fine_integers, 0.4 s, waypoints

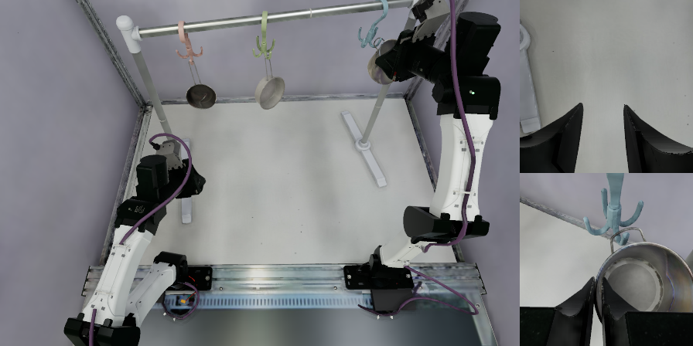R 404 -251 496, 86 46 -23, 46 -89 -7, 7. L 242 232 219, 78 -26 -57, -7 -94 34, 38. Camera -164 15 973, 49 4 -87, 0 -100 -4
40431,-25052,49591,-21747,-4628,-16872,659,24165,23248,21875,25100,1270,12285,3850

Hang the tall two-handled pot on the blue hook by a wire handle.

40549,-25031,49202,-21837,-4570,-16745,0,24177,23239,21948,25130,1072,12404,3820
